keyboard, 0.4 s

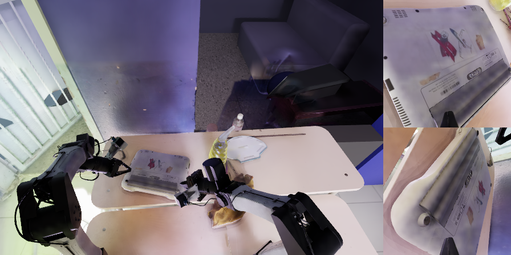R -19 736 378, -75 56 35, -31 -76 57, 0. L -244 716 428, 69 69 24, 68 -50 -53, 0. Camera 800, 1 73 68, 100 -2 0

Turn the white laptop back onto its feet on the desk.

R> a2 f11 s1 L> a12 f13 w3 k10 q6 l10
